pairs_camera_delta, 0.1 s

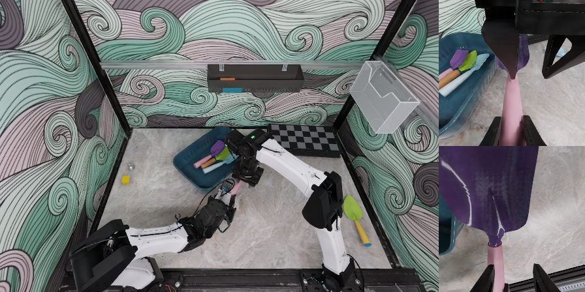R 96 139 836, -3 63 77, 89 37 -27, 44. L 42 186 820, 46 -37 81, 87 37 -32, 25. Camera 884, 0 -65 -76

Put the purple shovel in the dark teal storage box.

R: position x=+79 y=-26 z=-8 rotation rx=+0.5 ry=-8.9 rz=-11.9 grip=+1 | L: position x=-43 y=-30 z=+21 rotation rx=-1.7 ry=+0.4 rz=+3.9 grip=-25
